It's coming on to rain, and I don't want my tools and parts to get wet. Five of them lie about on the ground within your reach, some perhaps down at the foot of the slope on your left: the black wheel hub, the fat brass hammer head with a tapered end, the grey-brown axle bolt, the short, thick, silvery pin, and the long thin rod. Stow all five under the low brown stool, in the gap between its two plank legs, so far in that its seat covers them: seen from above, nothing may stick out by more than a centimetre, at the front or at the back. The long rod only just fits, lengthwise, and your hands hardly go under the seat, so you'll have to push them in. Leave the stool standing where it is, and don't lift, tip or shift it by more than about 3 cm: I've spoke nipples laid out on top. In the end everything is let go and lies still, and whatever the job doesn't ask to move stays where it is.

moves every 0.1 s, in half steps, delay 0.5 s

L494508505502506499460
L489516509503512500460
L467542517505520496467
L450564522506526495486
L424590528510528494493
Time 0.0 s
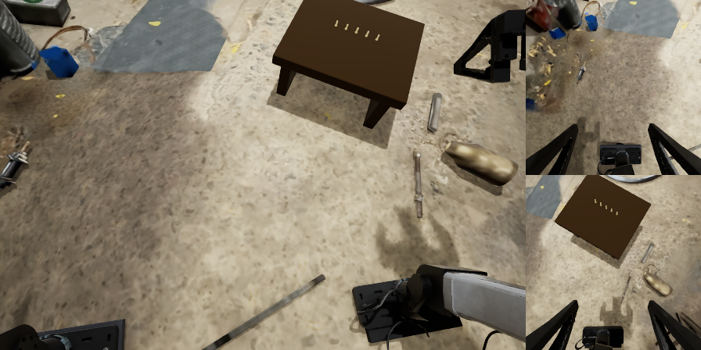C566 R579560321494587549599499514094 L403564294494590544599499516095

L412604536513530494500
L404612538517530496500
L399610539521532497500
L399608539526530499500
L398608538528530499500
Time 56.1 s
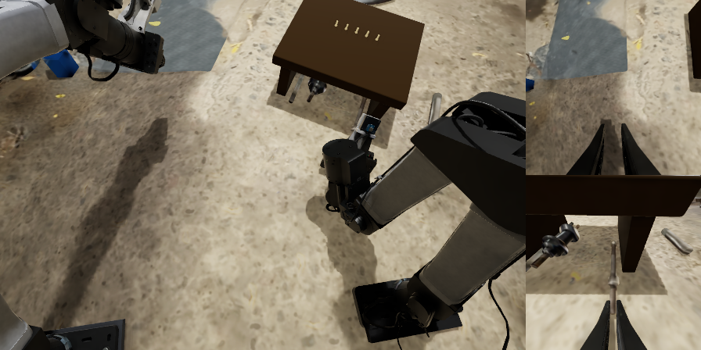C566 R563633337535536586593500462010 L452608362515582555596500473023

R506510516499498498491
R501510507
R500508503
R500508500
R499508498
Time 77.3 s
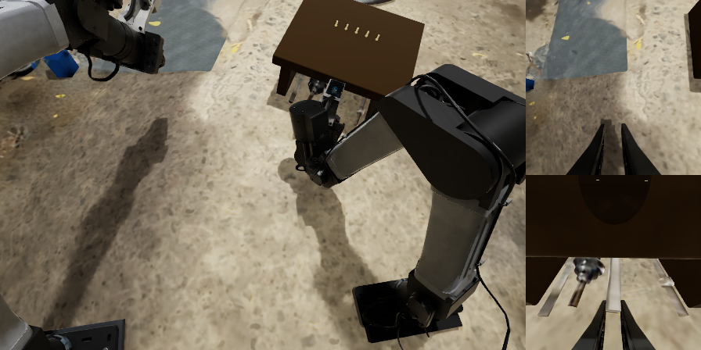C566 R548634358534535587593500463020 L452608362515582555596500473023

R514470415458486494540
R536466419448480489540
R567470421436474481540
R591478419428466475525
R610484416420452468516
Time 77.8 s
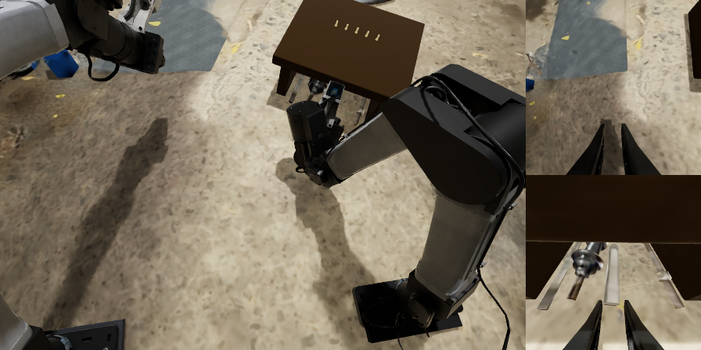C566 R548634354535540585593499463030 L452608362515582555596500473023

R617486412415440465500
R624484417416428467500
R623476426418420473500
R621466435426414482500
R619460439433410486500
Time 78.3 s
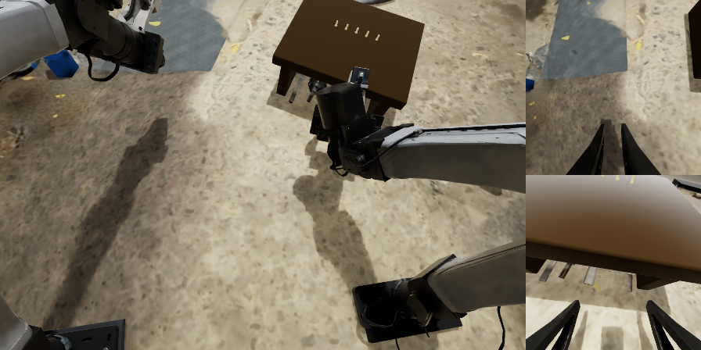C566 R559622344529560574596485475091 L452608362515582555596500473023

R617462434438408493500
R616468432441406498500
R614478431441406506500
R615482428444404511500
R609488427448408516500
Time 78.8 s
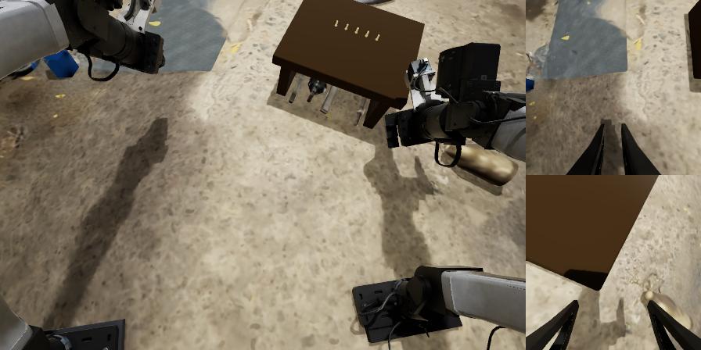C566 R592614334524584548593465514093 L452608362515582555596500473023

R603492430453410519500
R580508439460424521500
R562520449467436523500
R517544467477456522500
R487560485486474517500
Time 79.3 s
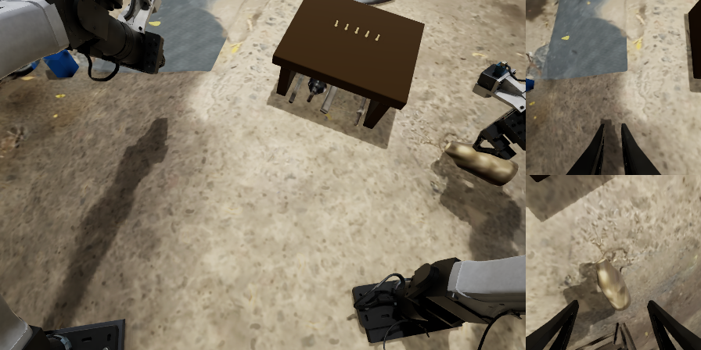C566 R628606325513596524576475560093 L452608362515582555596500473023

R464556492489484515500
R462546496494490511500
R472528501497492508500
R476518500498496507500
R479510500498496507500
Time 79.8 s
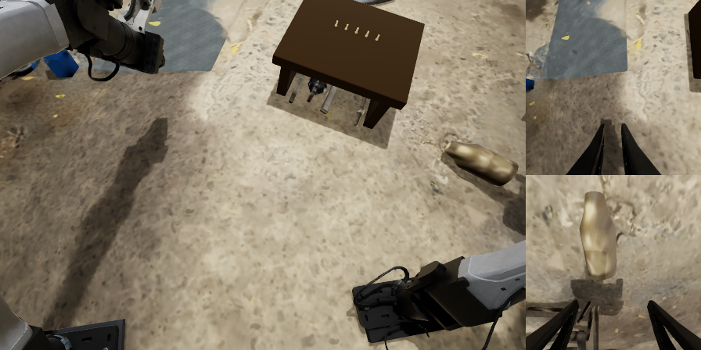C566 R650610318501600507553494584093 L452608362515582555596500473023

R476508497498496507500
R475508495497496508500
R475508495497496508500
R478504495498498507500
R483502496498498507500
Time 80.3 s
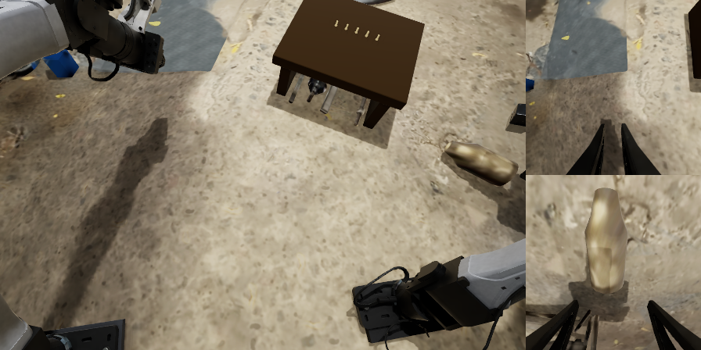C566 R648616317498600505550497587093 L452608362515582555596500473023

R486500496
R492496499
R494496500
R497496500
hold
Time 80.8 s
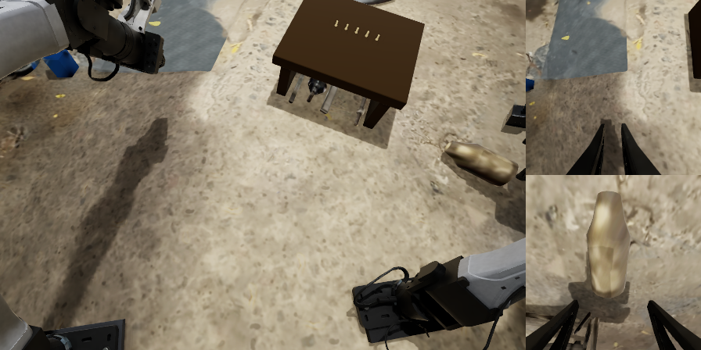C566 R646617317497600504549499587093 L452608362515582555596500473023

hold
hold
R503496500
R503496500
R501498502
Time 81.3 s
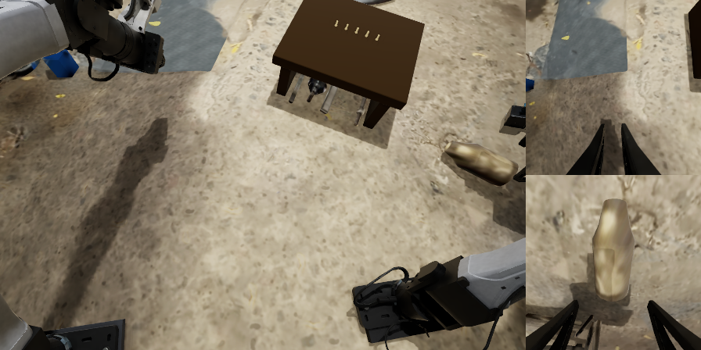C566 R645617316494600503549500587093 L452608362515582555596500473023

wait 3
R500510506502504499500
R497522508503506497500
R491542511503506497500
R488554513503506497500
R490552516505506496500
R496548520506506495500
R499538517505504496500
R502530514505504496500
R505520512503504497460
R504516507502504499460
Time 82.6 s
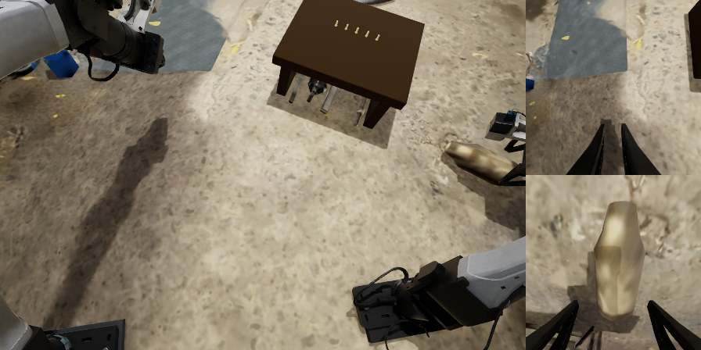C566 R641625316493600501549502587093 L452608362515582555596500473023

R502514506500504500460
R501514502500504500460
R501512502500504500460
R501512502500504500460
R496500501
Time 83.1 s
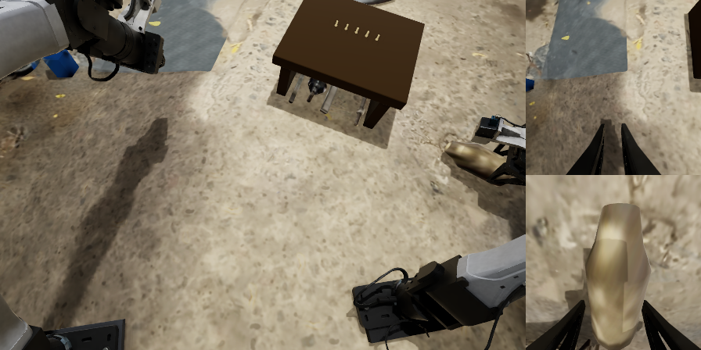C566 R640629318495600503548500587069 L452608362515582555596500473023

R492488499498506501490
R486458499
R480428499
R479418500
R481408503503496500490
R492414507507498496490
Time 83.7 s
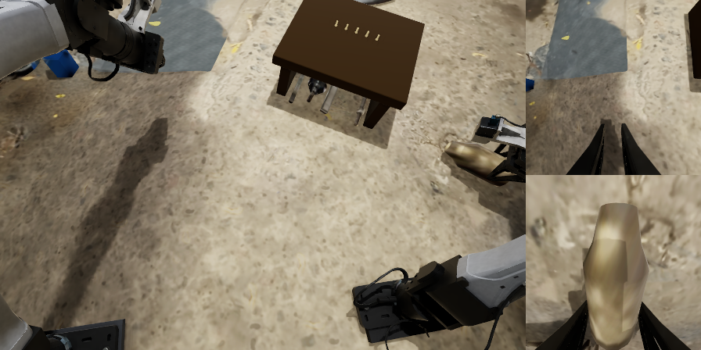C566 R641629318495600504549500587063 L452608362515582555596500473023

R501422507510498494490
R502428506510498494490
R502430506510498494490
R504430507510498494490
R505430509512498492490
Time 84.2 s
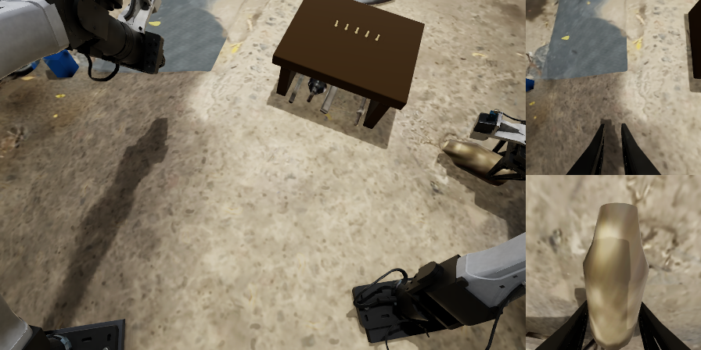C566 R637626318492600499551505586063 L452608362515582555596500473023

R505434509512498492490
R501448504510498494490
R498472501
R497496500
R500508503
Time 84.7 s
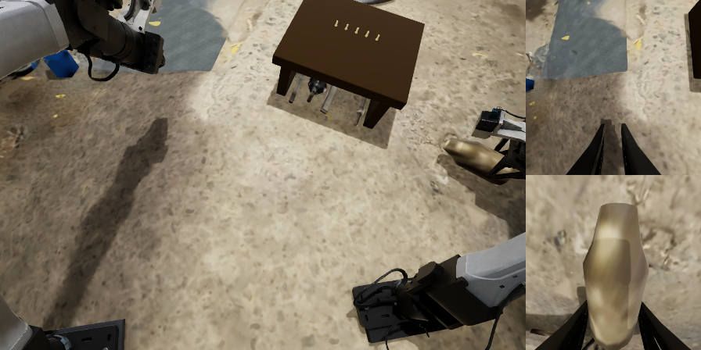C566 R637624318492600499551505586063 L452608362515582555596500473023

R502510506
R502510506
R502510506
R502510506
R502510506
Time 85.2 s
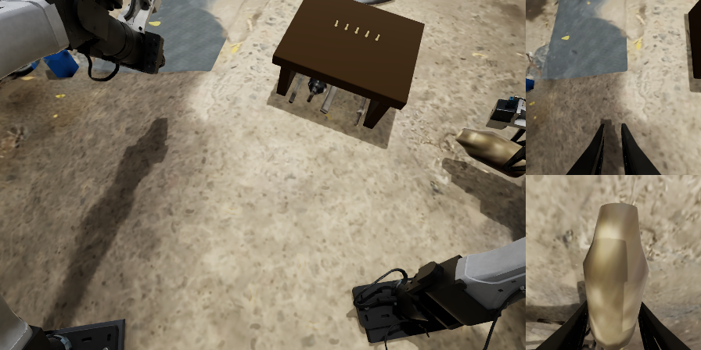C566 R637616318495600503551500586063 L452608362515582555596500473023

R503510503
R501510502
R500508500
R499508498
R499504498
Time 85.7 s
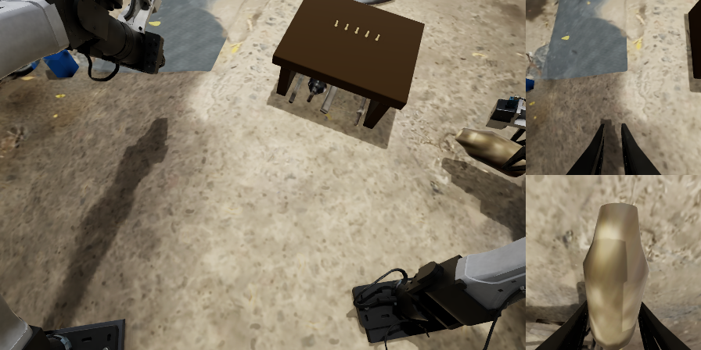C566 R637616318495600504550499586063 L452608362515582555596500473023

hold
hold
R488500495496512501490
R475500492493524501490
R440498483490544501490
